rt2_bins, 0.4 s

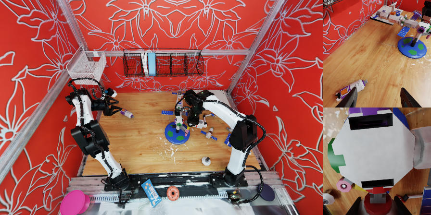R 311 -107 152, 1 9 -100, 98 -21 0, 46. L 372 338 263, 42 -76 -50, -88 -47 -2, 61. Camera -148 96 863, 64 -2 -77, -3 -100 1

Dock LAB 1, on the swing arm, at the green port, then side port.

0 129 129 128 128 128 131 255 128 128 128 128 128 128 87
